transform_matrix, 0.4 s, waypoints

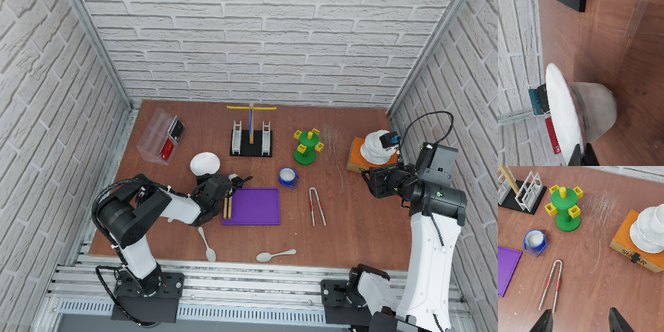R 251 -310 290, 68 21 -70, 29 -96 -1, 45. L 357 173 61, 86 23 -45, -44 -11 -89, 4. Camera -150 -5 932, 54 3 -84, 4 -100 -1
right matrix: 0.671 0.293 0.681 0.251 0.200 -0.956 0.213 -0.310 0.714 -0.007 -0.701 0.290; gripper: 0.045
left matrix: 0.255 -0.439 0.862 0.357 -0.967 -0.114 0.228 0.173 -0.001 -0.891 -0.453 0.061; gripper: 0.004

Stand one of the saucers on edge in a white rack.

right matrix: 0.673 0.293 0.679 0.251 0.200 -0.956 0.214 -0.309 0.712 -0.008 -0.702 0.290
left matrix: 0.246 -0.483 0.841 0.356 -0.966 -0.191 0.173 0.169 0.077 -0.855 -0.513 0.099; gripper: 0.000
